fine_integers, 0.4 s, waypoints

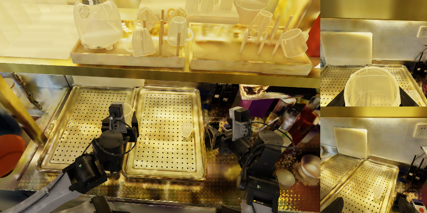R 232 -175 404, 89 42 -18, 42 -91 -5, 78. L 244 140 411, 100 1 -6, 1 -100 1, 62. Camera -184 -6 940, 67 4 -74, 7 -100 1
23232,-17451,40383,-21564,-4314,-17753,7764,24390,14003,41095,22806,262,21561,6176

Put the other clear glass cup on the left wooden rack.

27912,-16631,23953,-23169,-3697,-17849,7844,22477,9374,55152,21620,-1496,21528,5463
